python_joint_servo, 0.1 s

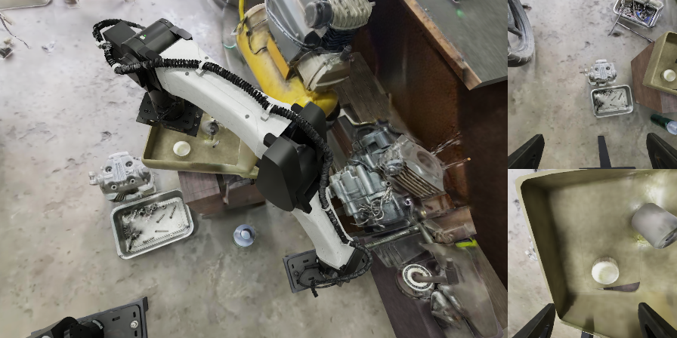R joints 37 137 133 -79 0 62, 392 27 428, 10 7 -99, -41 -90 -11, 76. L joints 13 78 99 -83 7 12, 282 311 635, 49 -1 -87, -2 -100 0, 94. Camera 88 -22 928, 30 -20 -93, -25 -96 13
right.servo_j([0.648, 2.385, 2.322, -1.380, 0.006, 1.081])
right.gripper.move(0.076)
left.servo_j([0.219, 1.355, 1.727, -1.448, 0.118, 0.213])
left.gripper.move(0.094)

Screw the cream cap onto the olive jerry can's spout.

right.servo_j([0.657, 2.428, 2.294, -1.379, -0.001, 1.097])
